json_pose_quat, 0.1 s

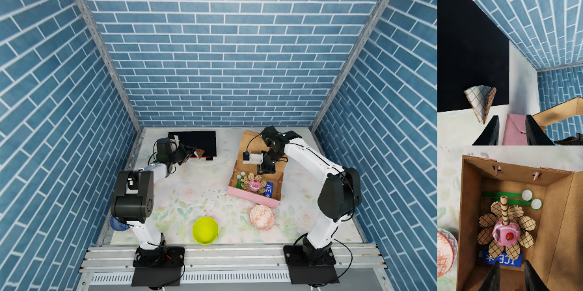R 324 -128 153, 4 28 -96, 99 -15 0, 27. L 455 192 149, 67 -63 -38, 3 -49 87, 30. Camera -135 77 889, 64 -2 -77, -1 -100 1
{"right": {"position": [0.324, -0.128, 0.153], "rotation": [0.093, -0.752, -0.644, -0.106], "gripper": 0.027}, "left": {"position": [0.455, 0.192, 0.149], "rotation": [0.466, 0.808, 0.193, 0.305], "gripper": 0.030}}

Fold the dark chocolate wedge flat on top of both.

{"right": {"rotation": [0.093, -0.752, -0.644, -0.105]}, "left": {"position": [0.477, 0.194, 0.165], "rotation": [0.469, 0.748, 0.316, 0.347], "gripper": 0.035}}
